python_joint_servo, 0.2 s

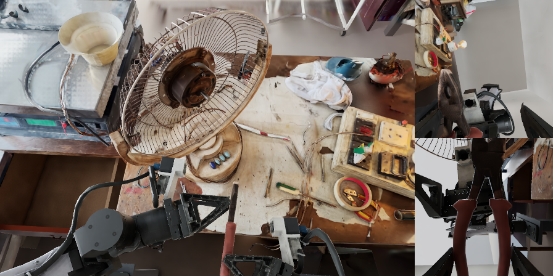R joints 88 37 12 24 20 90, 68 -23 464, 37 93 -2, 0 -2 -100, 62. L joints -57 59 20 43 15 -84, 156 -4 495, 32 -94 7, -13 3 99, 89. Camera 58 3 960, 44 5 -89, 5 -100 -3
right.servo_j([1.536, 0.653, 0.207, 0.419, 0.350, 1.575])
right.gripper.move(0.062)
left.servo_j([-0.989, 1.035, 0.351, 0.751, 0.254, -1.470])
left.gripper.move(0.089)

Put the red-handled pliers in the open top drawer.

right.servo_j([1.535, 0.658, 0.211, 0.427, 0.335, 1.575])
right.gripper.move(0.021)
left.servo_j([-0.999, 1.075, 0.349, 0.717, 0.250, -1.564])
left.gripper.move(0.090)
